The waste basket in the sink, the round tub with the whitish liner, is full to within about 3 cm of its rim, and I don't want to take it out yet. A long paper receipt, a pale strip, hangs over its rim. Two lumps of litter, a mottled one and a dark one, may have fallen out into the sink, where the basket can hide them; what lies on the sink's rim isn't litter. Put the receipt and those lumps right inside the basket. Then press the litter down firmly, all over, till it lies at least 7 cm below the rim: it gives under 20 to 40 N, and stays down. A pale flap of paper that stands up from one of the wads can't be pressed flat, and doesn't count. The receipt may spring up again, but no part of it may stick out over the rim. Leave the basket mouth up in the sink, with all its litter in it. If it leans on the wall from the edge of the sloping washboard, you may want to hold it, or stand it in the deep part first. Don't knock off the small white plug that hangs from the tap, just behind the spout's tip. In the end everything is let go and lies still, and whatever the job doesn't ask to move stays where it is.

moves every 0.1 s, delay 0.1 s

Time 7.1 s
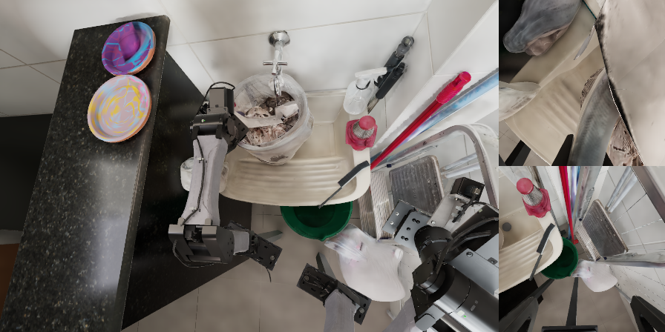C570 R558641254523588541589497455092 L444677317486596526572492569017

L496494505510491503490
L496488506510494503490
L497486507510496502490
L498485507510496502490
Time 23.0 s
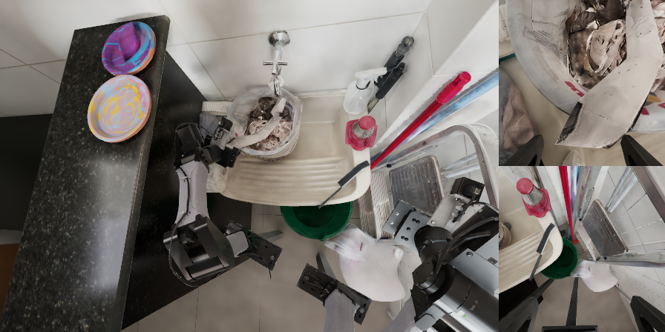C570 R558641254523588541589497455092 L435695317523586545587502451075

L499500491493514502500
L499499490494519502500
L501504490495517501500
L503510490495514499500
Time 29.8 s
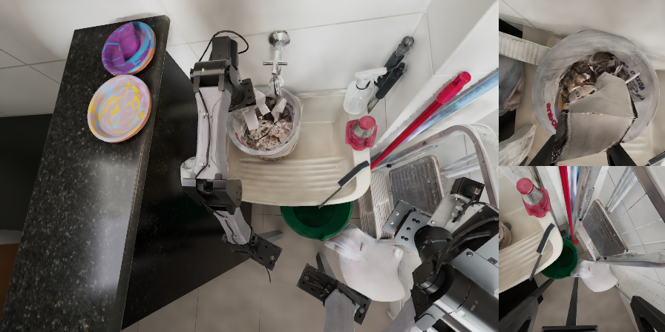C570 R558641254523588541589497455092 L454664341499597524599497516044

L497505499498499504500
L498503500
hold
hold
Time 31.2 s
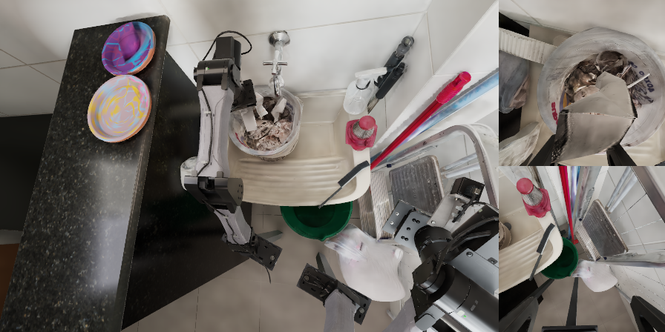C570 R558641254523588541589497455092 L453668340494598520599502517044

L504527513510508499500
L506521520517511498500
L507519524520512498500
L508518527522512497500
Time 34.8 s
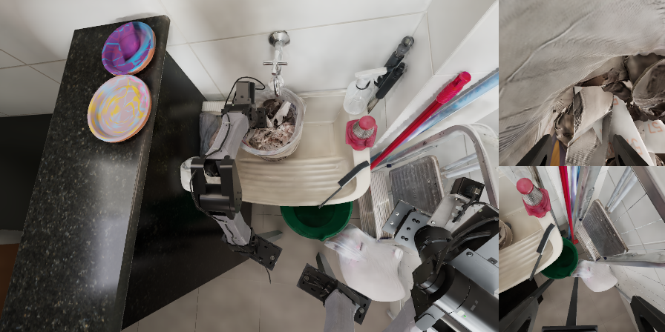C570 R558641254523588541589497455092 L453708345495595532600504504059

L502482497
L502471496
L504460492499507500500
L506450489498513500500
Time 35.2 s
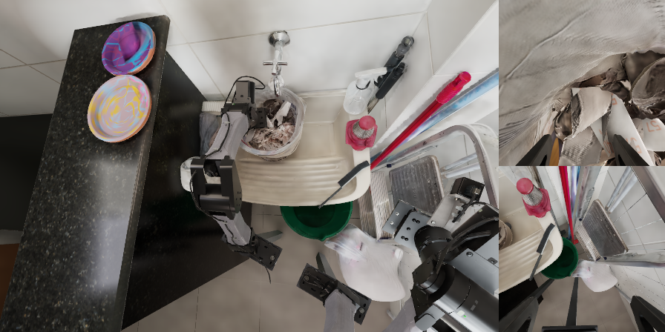C570 R558641254523588541589497455092 L454706344497595530600503503059

L510452485497527502500
L512457482496538503500
L511466481496541504500
L509473480495540504500
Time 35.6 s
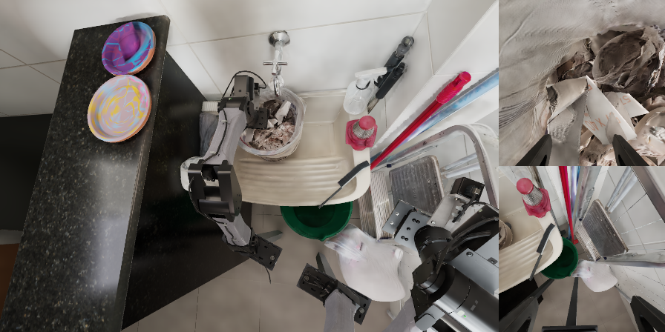C570 R558641254523588541589497455092 L458700339505597522597501475059

L506475486498531503500
L503477491500524503500
L500479495501515503500
L498479498502509502500
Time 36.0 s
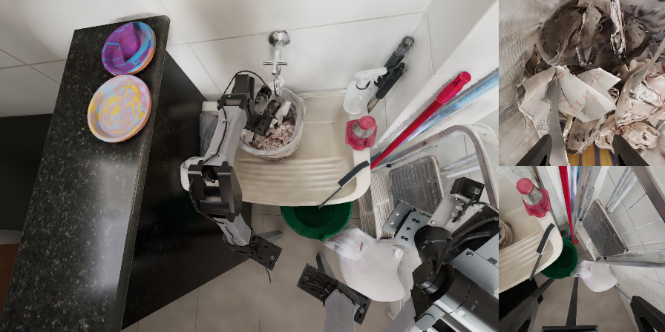C570 R558641254523588541589497455092 L461699335510598515587499451059

L497479501503505502500
L497480502504503502500
L496480503504502502500
L496480503504501502500
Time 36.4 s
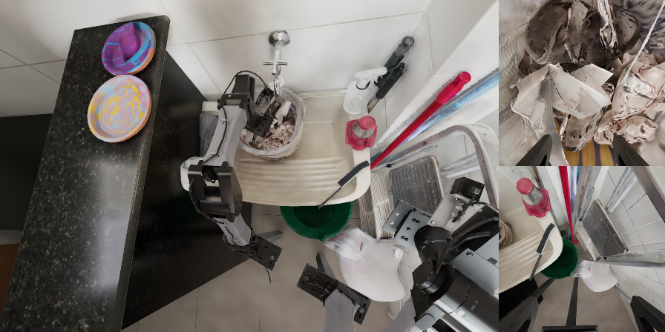C570 R558641254523588541589497455092 L461698334510598514585499448059

L496482503504501502500
L496485502503500502500
L496490501
L496495501
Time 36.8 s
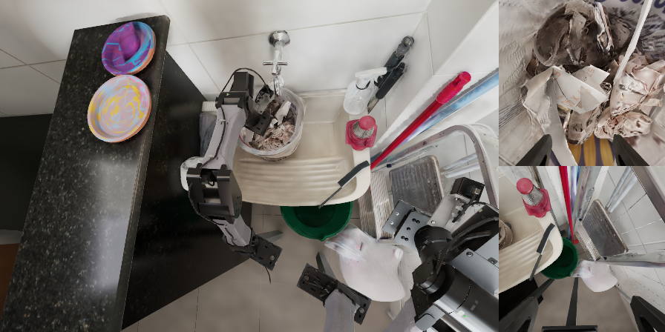C570 R558641254523588541589497455092 L461694335510598517584500446059

L496500500
L497501500
L497501501
L498501500
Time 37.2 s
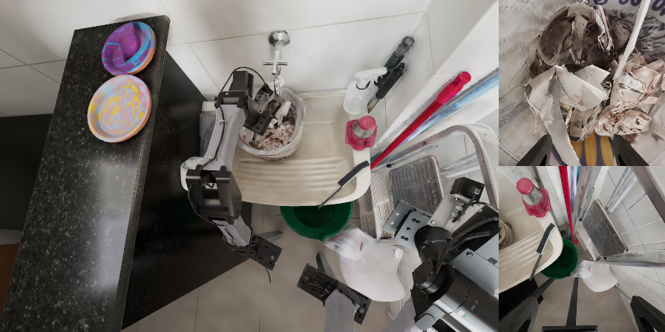C570 R558641254523588541589497455092 L461694335509598517585501447059

hold
hold
hold
L500502500500501499460
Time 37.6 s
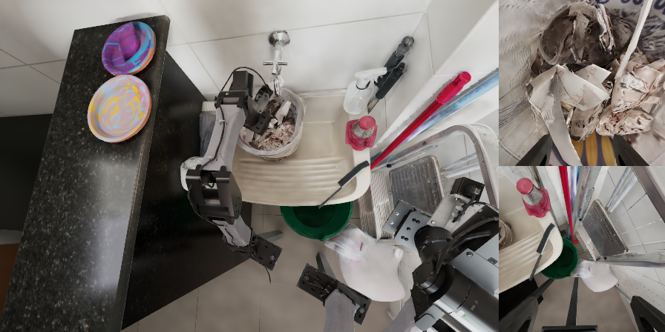C570 R558641254523588541589497455092 L461694335509598517585502447059

L501504499501502499460
L501508498501504499460
L502512496501506499479
L503519496502509499493
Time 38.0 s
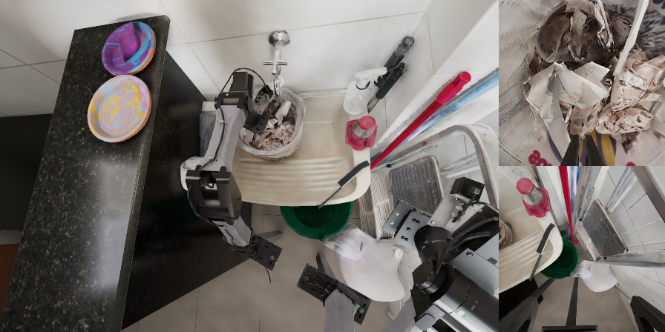C570 R558641254523588541589497455092 L461695333509598515583501444000

L505523498504512498500
L504534498503510498500
L504542500502508497500
L503550494497505498500
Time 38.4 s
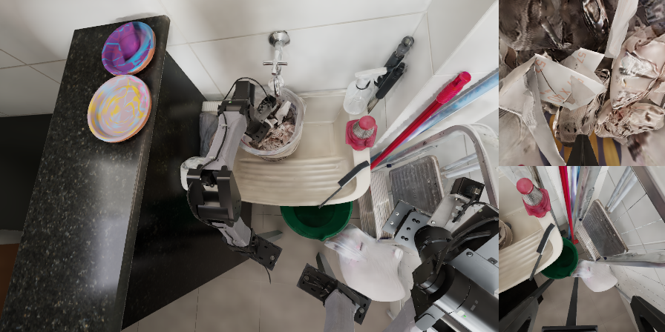C570 R558641254523588541589497455092 L460703330509599513578501437000

L501556489492503499500
L500564482488501500500
L497573475484501501500
L494579468483500503500
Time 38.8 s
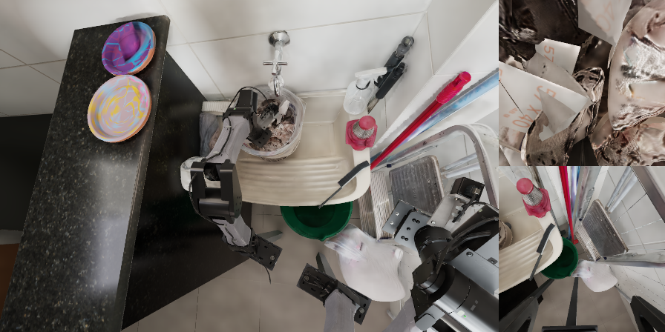C570 R558641254523588541589497455092 L461714327511599509576497436000

L491585464482500504500
L500500500500500500500
L500500500
L500491501
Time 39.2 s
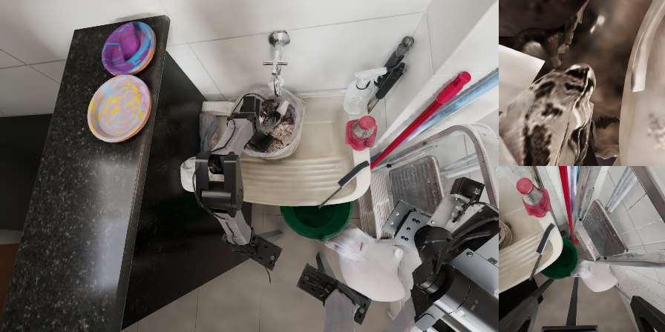C570 R558641254523588541589497455092 L461719326510599506576496435000

L500496498
L499500494
L499501494
L499501494
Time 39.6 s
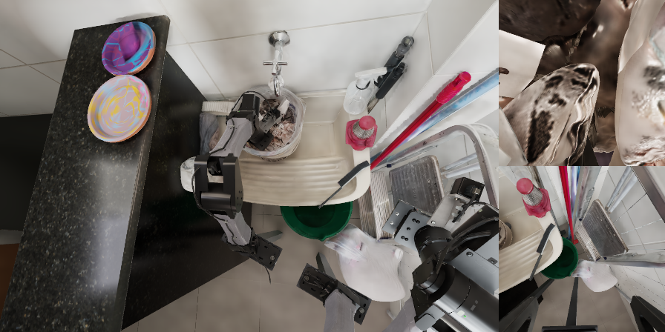C570 R558641254523588541589497455092 L461718327510599508576497435000

L499501495
L499500496
L500500497
hold
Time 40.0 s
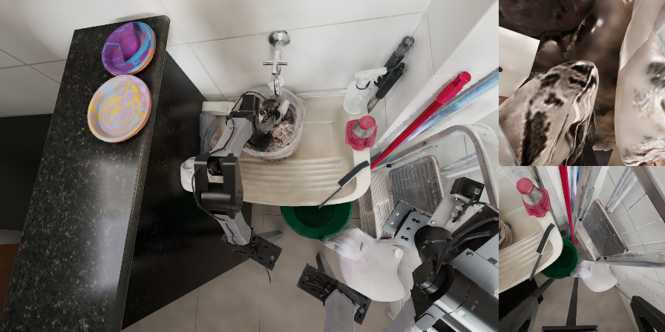C570 R558641254523588541589497455092 L461718326510599506576496435000

hold
hold
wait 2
L500492501
L499485501
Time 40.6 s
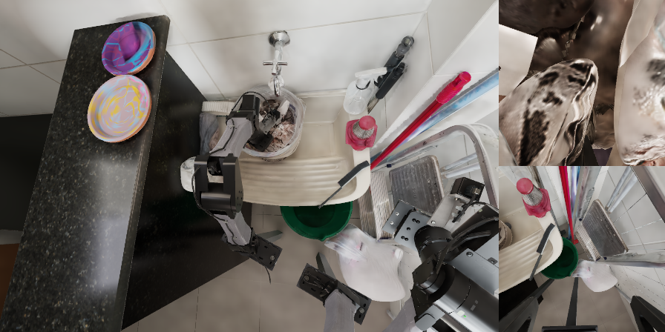C570 R558641254523588541589497455092 L461717326510599505576496436000

L498470503
L498458503501502500500
L498455512505508500500
L499459518508514500500
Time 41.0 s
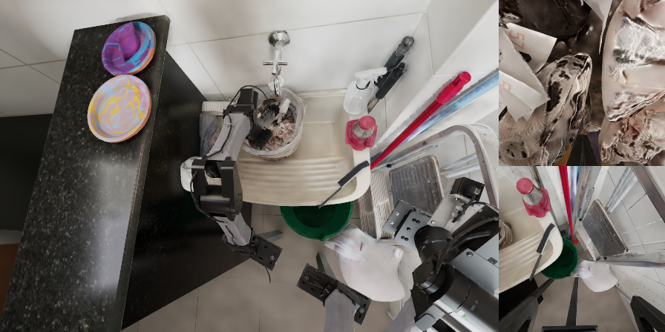C570 R558641254523588541589497455092 L461706328510599507575497434000

L499471519508517500500
L500481519508519500500
L501489515506516500500
L502494512504512500500
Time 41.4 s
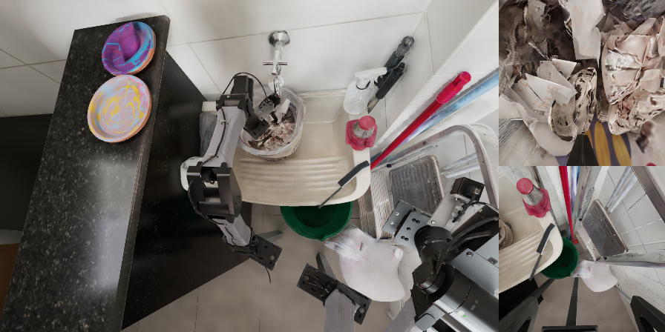C570 R558641254523588541589497455092 L461697334511598514563504422000

L502500508502508499500
L502504506501504499500
L502506504
L502507504
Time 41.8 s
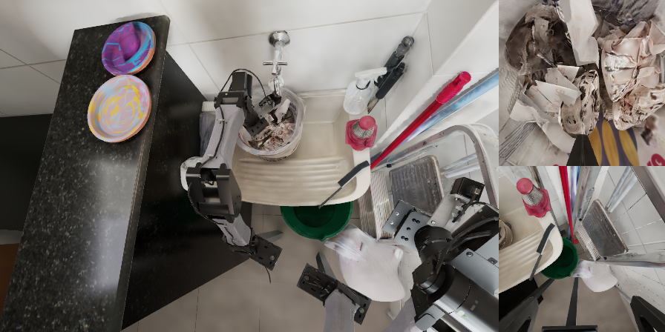C570 R558641254523588541589497455092 L461695335511598515558506419000

L502507504
L502507505
L502506504
L502506505
L502506504
L501505504
L501503504
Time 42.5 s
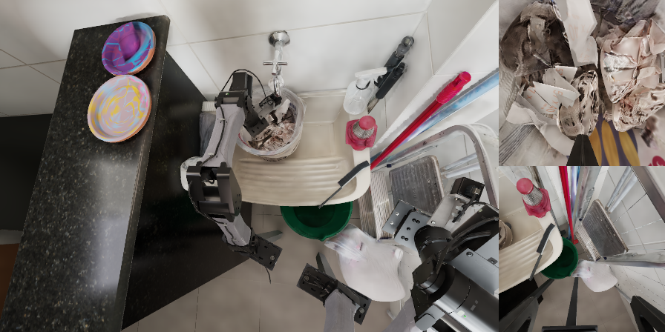C570 R558641254523588541589497455092 L461697335511598514558505419000

L501500504
L501500503
L500500502
hold
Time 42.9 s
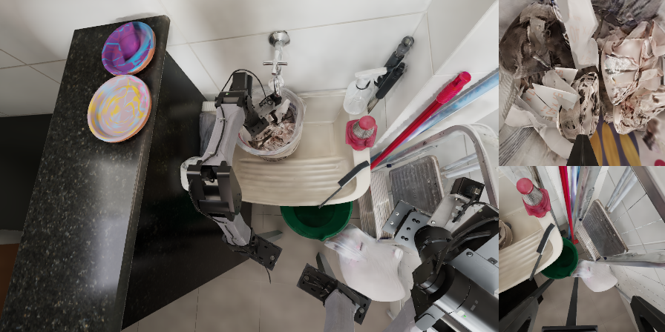C570 R558641254523588541589497455092 L461697336512598515558505419000

hold
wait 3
L501503501500501500500
L502506502501501499500
L503517503
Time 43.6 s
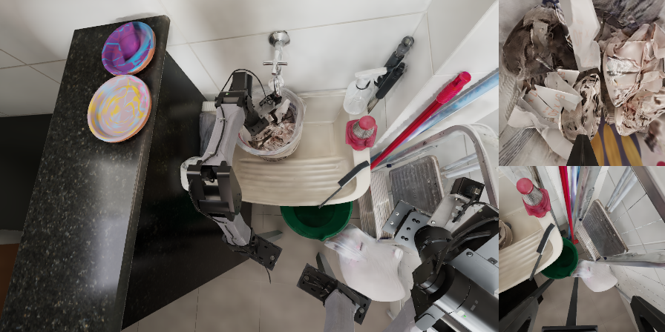C570 R558641254523588541589497455092 L461697337512598516558506419000

L503528503
L500543493496500501500
L498551486492500502500
L497554479489500503500
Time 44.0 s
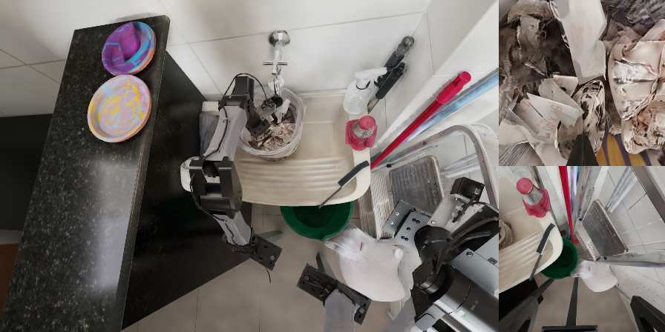C570 R558641254523588541589497455092 L461707336513598513558504418000

L495553477488500504500
L493560470485500505500
L491570462482500506500
L490577456480500507500
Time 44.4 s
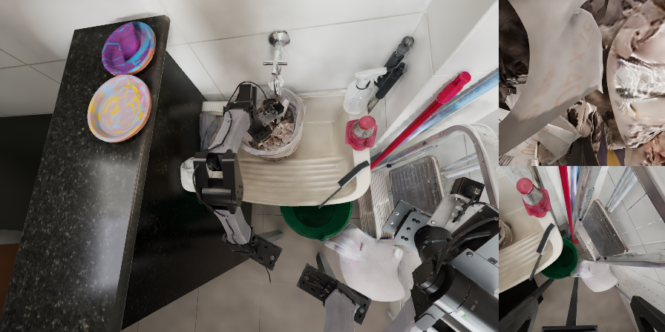C570 R558641254523588541589497455092 L462716335513598512557502418000

L488585448478500508500
L486590442476500509500
L484596434473500510500
L484584436474500510500
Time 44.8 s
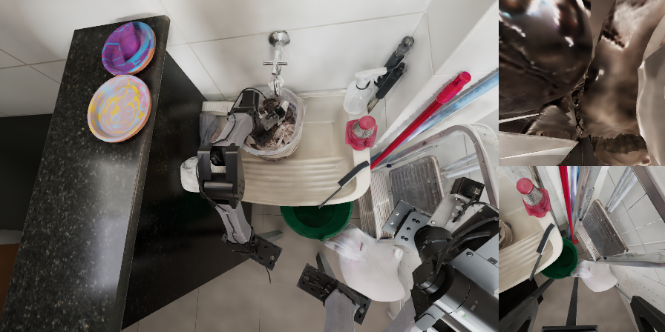C570 R558641254523588541589497455092 L462724335515598511557501418000

L483578436474500510500
L483576435474500510500
L483575435474500510500
L483574435474500510500
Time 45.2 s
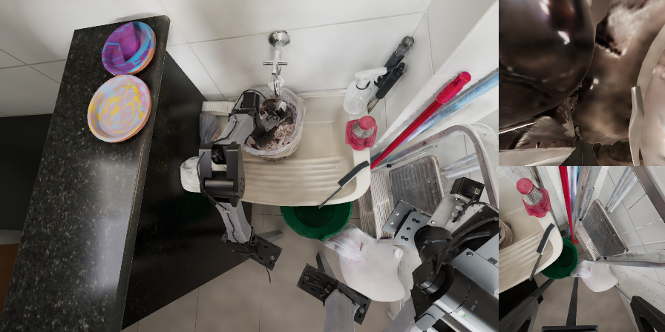C570 R558641254523588541589497455092 L462726335515598511557500418000

L483572436474500511500
L483572436474500511500
L483571436474500511500
L483571436474500511500
L483571436474500511500
L483571436474500511500
L483571436474500511500
L483571436474500511500
L483571436474500511500
L483571436474500511500
L483571436474500511500
L500500500500500500500
hold
L499506496
L498507495
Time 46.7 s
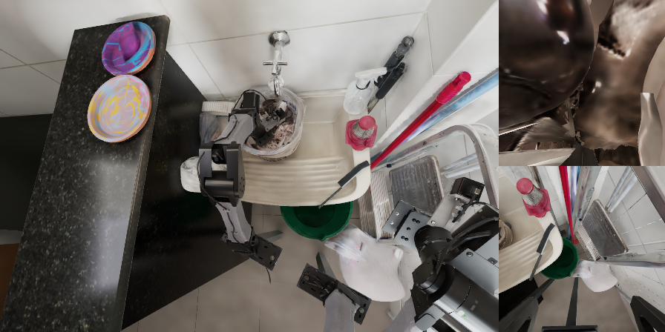C570 R558641254523588541589497455092 L462725335515598511557500418000

L498507495
L497502494
L497496494
L494480492
L492463492
L492443495503499498500
L492426499507498496500
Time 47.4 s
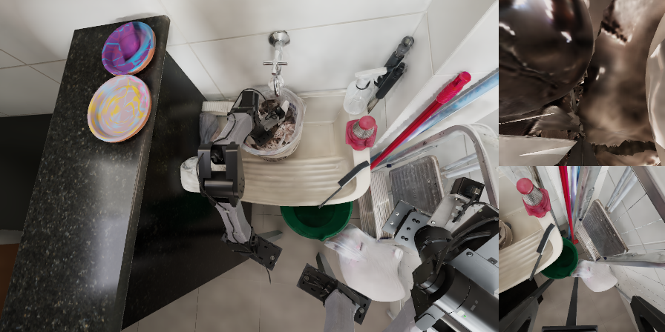C570 R558641254523588541589497455092 L461721335516598510557499418000

L504430513514498489500
L516444526519498483500
L525465534521497479500
L529475543524496477500
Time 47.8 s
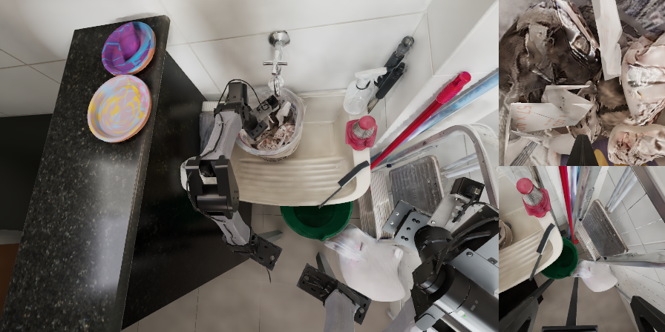C570 R558641254523588541589497455092 L462706341527593526559505420000

L530478548526495476500
L530478551528494475500
L522495539521495481500
L515515525513496486500
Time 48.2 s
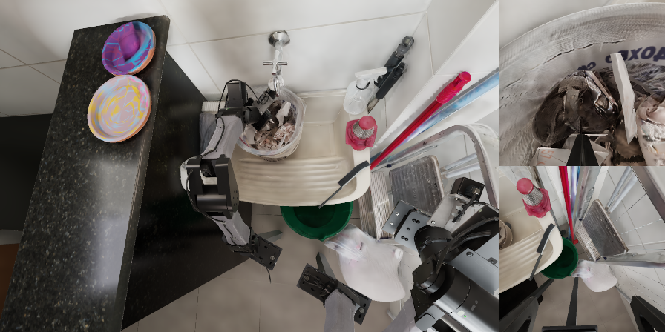C570 R558641254523588541589497455092 L469703354542577547564511424000

L507534504501496493500
L501545488492496497500
L497552475486495501500
L494566464479495503500
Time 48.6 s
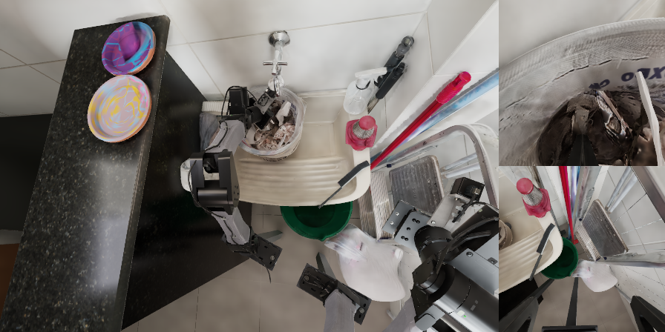C570 R558641254523588541589497455092 L470708357546572552566512426000

L491580454473494505500
L489590445469493507500
L487597436465493508500
L485600427463493509500
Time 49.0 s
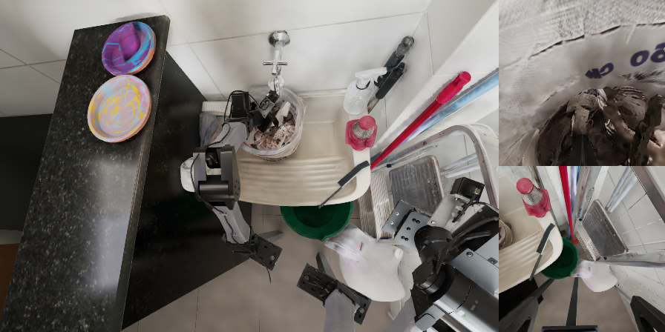C570 R558641254523588541589497455092 L470717355545575549566508426000

L483604419461492510500
L481608411460492512500
L478616401456492513500
L476627391452492515500
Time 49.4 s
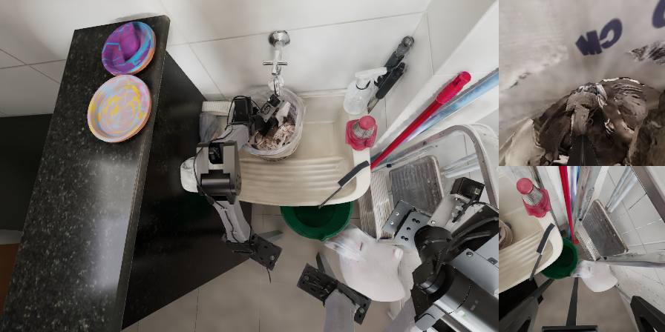C570 R558641254523588541589497455092 L470723354546574549567507426000

L473638380448492517500
L471651368443492519500
L470651368443493520500
L470651367443493520500
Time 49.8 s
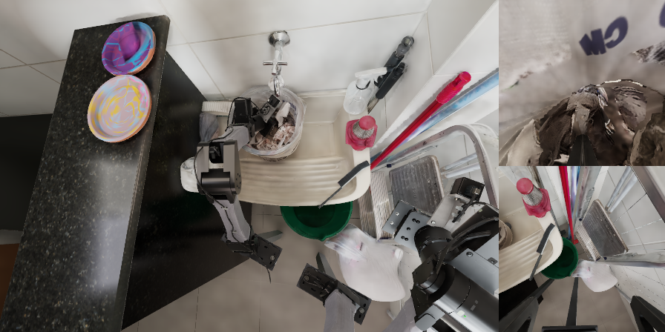C570 R558641254523588541589497455092 L470723355547573550567507426000

L470650367443493520500
L470650367443493520500
L470650367442493520500
L470650367442493521500
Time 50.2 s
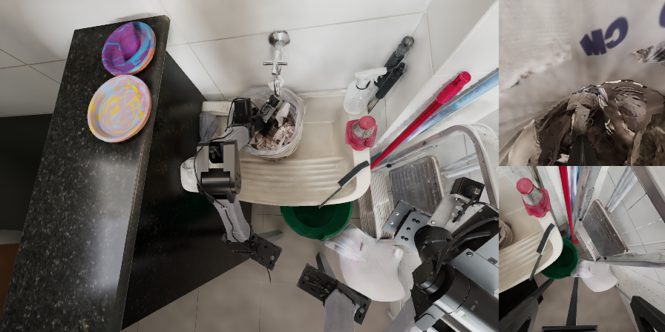C570 R558641254523588541589497455092 L471723355548572550567507426000

L470650367442493521500
L470650367442493521500
L470650367442493521500
L470650367442493521500
L470650366442493521500
L470650366442493521500
L470650366442493521500
L500500500500500500500
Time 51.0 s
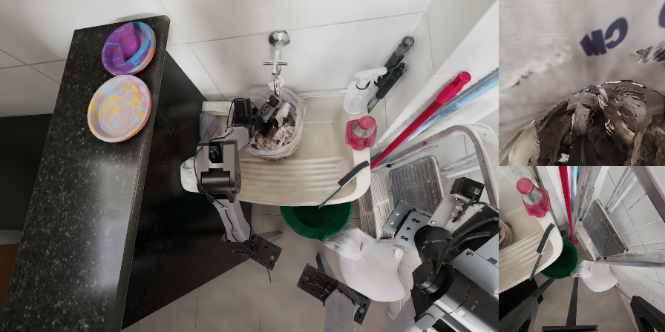C570 R558641254523588541589497455092 L471723355548572550567507426000

hold
L499504498
L500507498496499501500
L499509496496499502500
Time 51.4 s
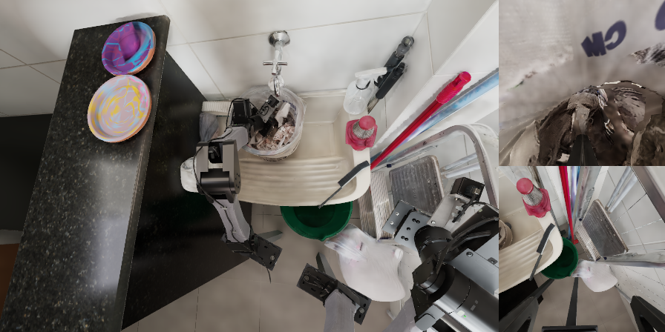C570 R558641254523588541589497455092 L470722355549571550567506426000

L499509496496499503500
L499510496496499503500
L499510496496499503500
L499510496496499503500
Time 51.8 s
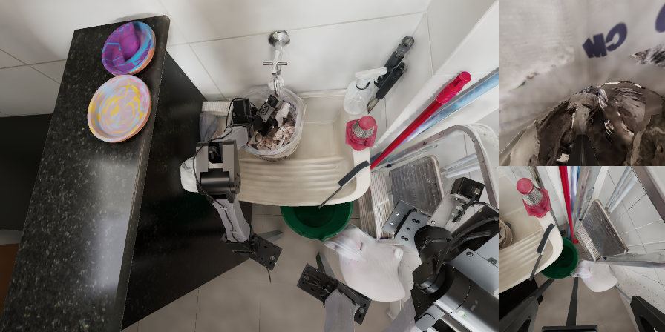C570 R558641254523588541589497455092 L470722355549571550567506426000

L499510496496499503500
L499510496496499503500
L498510496497498502500
L498509496497499502500
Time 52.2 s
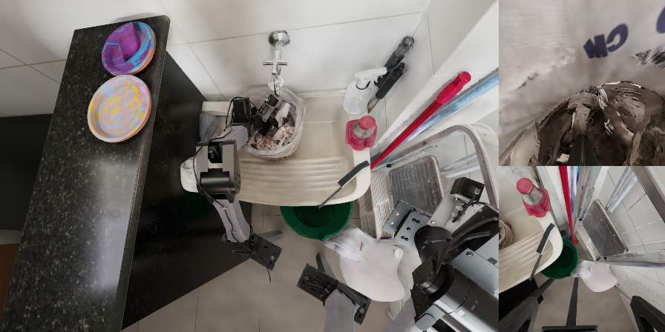C570 R558641254523588541589497455092 L470722355549572549567505426000

L498509496497499502500
L495505493497499502500
L492499491498499502500
L486486482497499502500
L481472473497499502500
L482455462493498502500
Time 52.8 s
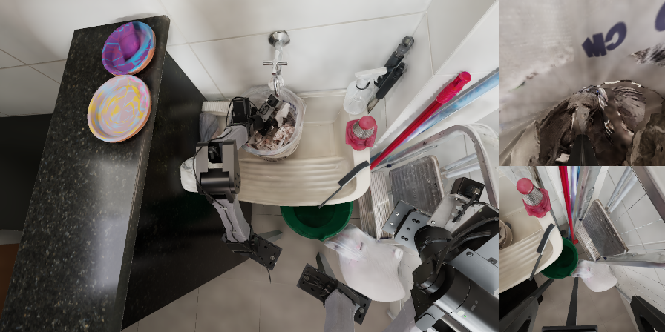C570 R558641254523588541589497455092 L469722353548573548566506425000

L486439457491497502500
L505441462483496499500
L521450467475494496500
L533466474468491494500
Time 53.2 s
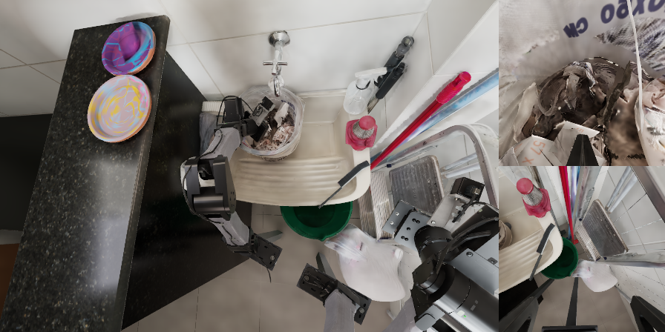C570 R558641254523588541589497455092 L466710343542582537570496429000

L542475474463489492500
L542492472458487491500
L539504468455485492500
L522518468464487495500
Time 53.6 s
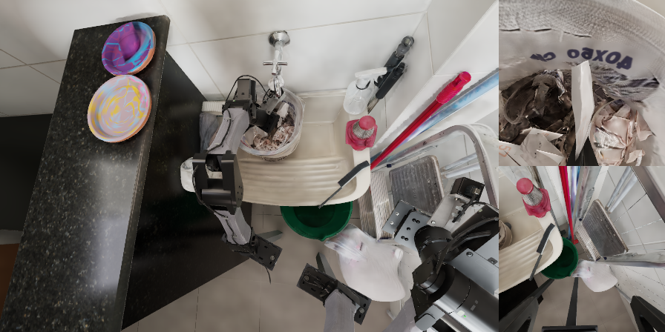C570 R558641254523588541589497455092 L478708341543589512575472440000

L510526470475490498500
L497533470482493501500
L490545466482494505500
L484559460480495509500
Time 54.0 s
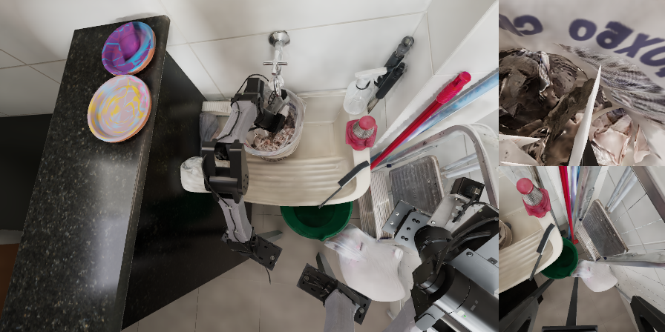C570 R558641254523588541589497455092 L479714338542591503579465449000

L479570454478496512500
L474577448477497514500
L471578444477497515500
L467582436475497517500
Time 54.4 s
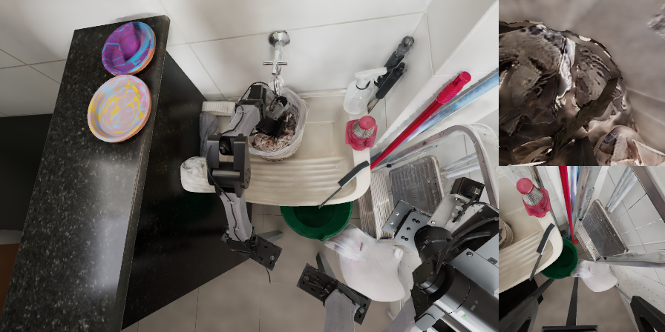C570 R558641254523588541589497455092 L478727337539592500580466451000

L464587429473498519500
L465580429473498519500
L466575430474498519500
L466575430473498519500
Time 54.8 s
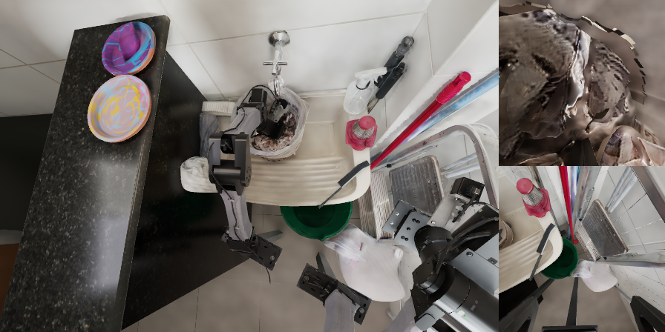C570 R558641254523588541589497455092 L478729337539592501581466451000

L465575430473498519500
L480546447480499511500
L494517464487499502500
L505489479493499495500
L515464492498499489500
L502448489496499491500
L489432488495499494500
L481433479493498504500
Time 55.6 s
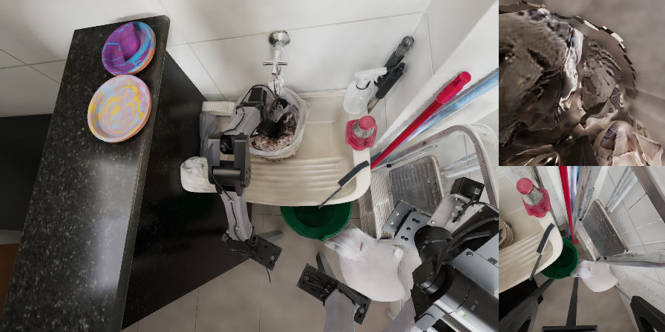C570 R558641254523588541589497455092 L477725334540592496581463454000

L477438474493498513500
L479458467492499520500
L479476465490498523500
L485501471491498518500
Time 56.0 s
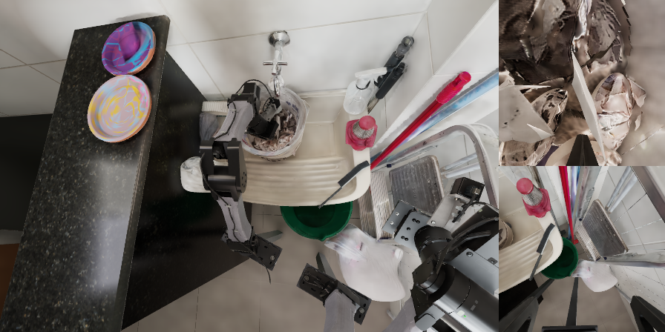C570 R558641254523588541589497455092 L468717328523596487586473457000

L488517478494497512500
L489533480494497508500
L489545481493497506500
L489557482493498506500
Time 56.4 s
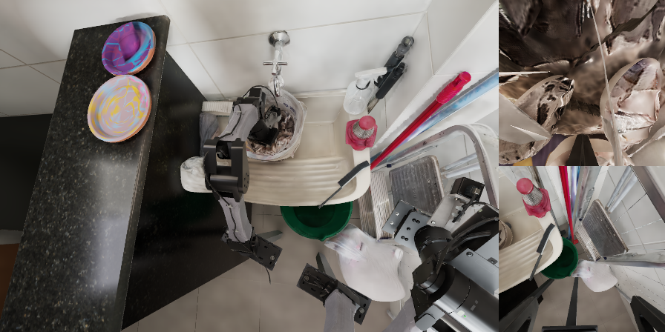C570 R558641254523588541589497455092 L466723323514597482588480458000

L488565480493498506500
L489556479493498506500
L489546478493498506500
L488539474491498506500
